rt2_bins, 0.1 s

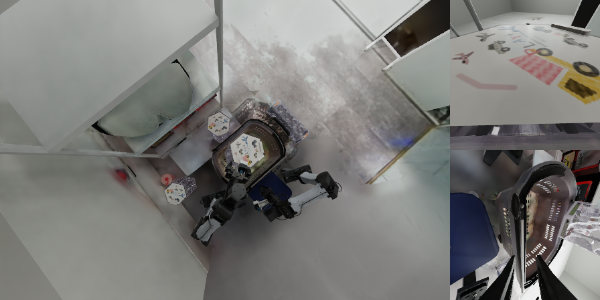R 12 -1 349, 58 29 -76, 71 29 64, 34. L 224 100 637, 73 -51 -45, -59 -81 -4, 72. Camera 257 165 1449, 5 -1 -100, -29 -96 0

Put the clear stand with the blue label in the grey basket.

0 128 128 128 128 128 128 164 128 129 123 127 128 128 171
